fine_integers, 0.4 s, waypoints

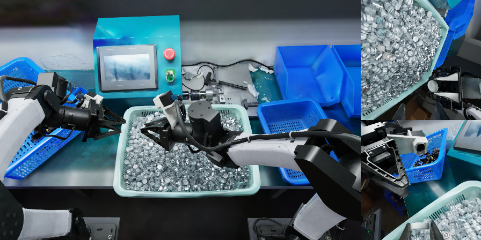R 260 109 222, 26 94 -22, 83 -34 -44, 19. L 262 185 235, 17 -82 -55, 32 -48 81, 32. Camera -73 -1 779, 54 2 -84, 1 -100 -2
26017,10874,22178,-17397,-7633,-9683,1905,26216,18504,23547,21077,4557,-103,3176

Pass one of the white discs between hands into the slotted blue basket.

26414,-2853,21352,-20528,-7081,-9049,1466,31187,24827,18249,25176,2315,5369,3742
